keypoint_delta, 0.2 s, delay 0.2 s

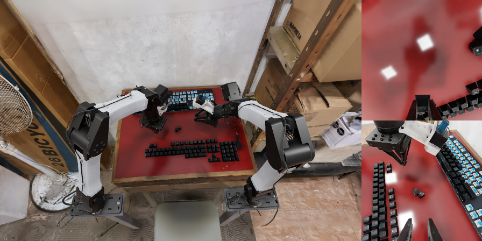R 63 732 491, -80 58 15, 19 1 98, 21. L -125 800 470, 2 100 2, 92 -1 -40, 14. Camera 853, -1 84 54, 100 1 0

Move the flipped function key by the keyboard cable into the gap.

R500500500500500504499499495 L512486455487502500535498530
